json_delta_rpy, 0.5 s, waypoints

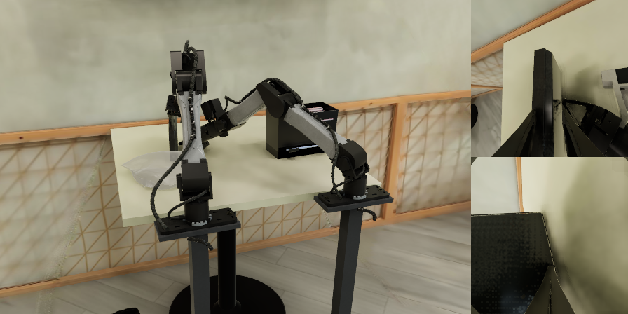R 583 147 22, 59 66 -46, -29 -36 -89, 0. L 579 165 119, 65 12 -75, -17 -94 -30, 38. Camera -1004 455 613, 88 -29 -37, -31 -95 0

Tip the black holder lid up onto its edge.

{"right": {"position": {"x": -1.9, "y": -0.4, "z": -7.6}, "rotation": {"roll": -0.5, "pitch": 1.0, "yaw": 0.2}}, "left": {"position": {"x": 4.2, "y": 0.8, "z": 10.6}, "rotation": {"roll": 0.0, "pitch": -1.6, "yaw": 0.2}}}
